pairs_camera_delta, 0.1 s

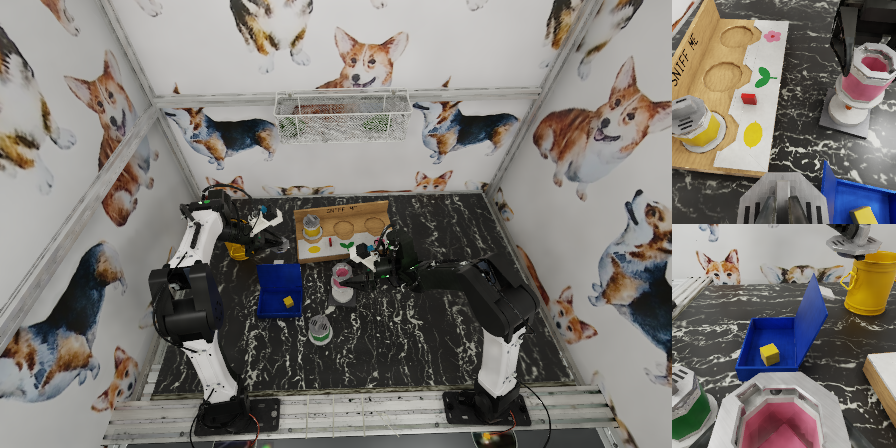R 19 144 867, -97 19 14, -6 -76 64, 54. L -164 49 861, 79 22 57, 24 75 -61, 8. Camera 878, -1 -64 -77

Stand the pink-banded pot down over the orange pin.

R: position x=+0 y=+10 z=+12 rotation rx=+1.9 ry=-0.8 rz=+0.6 grip=-12 | L: position x=+0 y=+0 z=+0 rotation rx=-0.1 ry=+0.0 rz=-0.1 grip=-8
